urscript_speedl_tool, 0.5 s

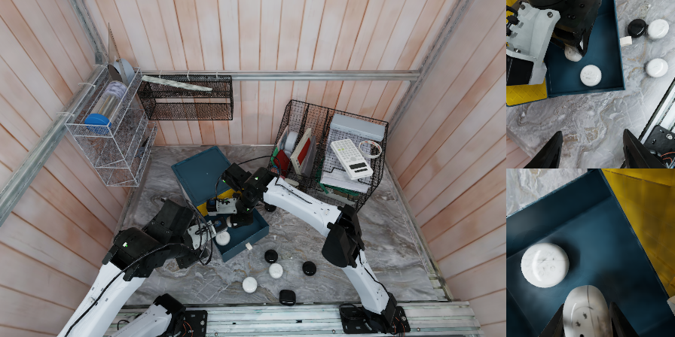R -65 762 392, -38 93 -3, -6 1 100, 41. L -147 654 271, 25 87 43, 44 29 -85, 58. Camera 888, 0 78 63, 100 0 0

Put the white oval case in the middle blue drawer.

speedl(in_tool([-0.041, -0.015, 0.052, 0.06, -0.06, 0.01]), a=5) # right
rq_move(161) # right
speedl(in_tool([0.000, 0.000, 0.000, 0.00, 0.00, 0.00]), a=5) # left
rq_move(104) # left
